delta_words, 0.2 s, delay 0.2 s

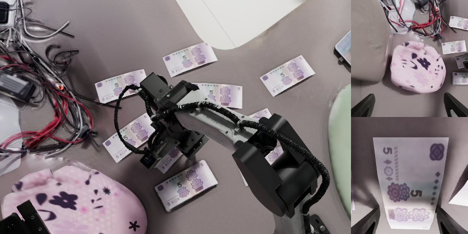R 10 937 274, 2 100 0, -73 1 68, 79. L -269 646 42, -22 88 42, 86 -2 50, 94. Camera 950, 0 94 33, 100 0 0

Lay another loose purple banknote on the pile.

R right 3 down 16 near 4 tipnear 2 tipright 2 close 14 L right 0
